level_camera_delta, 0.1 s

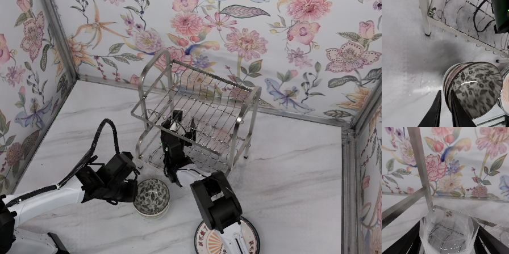R -34 1088 834, 15 12 98, 99 -1 -15, 75. L -185 1101 558, 32 88 34, 94 -25 -22, 17. Camera 1204, 0 80 59, 100 0 0

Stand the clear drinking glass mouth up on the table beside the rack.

R500500500500500500495 L495465494500500501499
